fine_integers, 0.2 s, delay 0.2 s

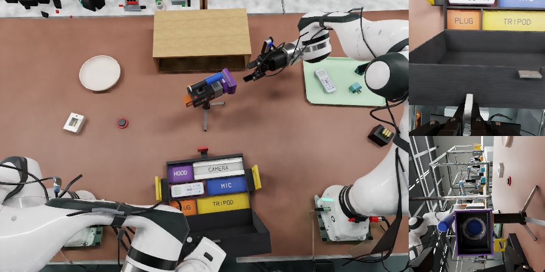R 502 -158 195, -44 90 0, 0 0 -100, 90. L -179 50 248, 1 1 -100, 11 -99 -1, 11. Camera -57 17 1048, 33 0 -94, -2 -100 0
50202,-15759,19493,-15411,-3539,3524,8980,-17863,5014,24844,-31285,-1794,-136,1106

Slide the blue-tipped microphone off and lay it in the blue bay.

50221,-15764,19499,-15388,-3556,3510,8980,-18844,4933,24747,-31358,-1708,-33,3568
